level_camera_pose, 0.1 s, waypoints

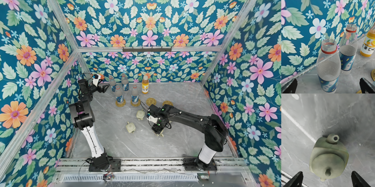R 125 795 318, -1 100 1, 64 0 77, 72. L -307 697 681, 62 20 76, 77 -1 -63, 92. Camera 888, -1 78 63, 100 1 0
R531699329499600501564500577072 L423674420562520576577499437092

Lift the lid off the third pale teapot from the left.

R531701330500600500564500577072
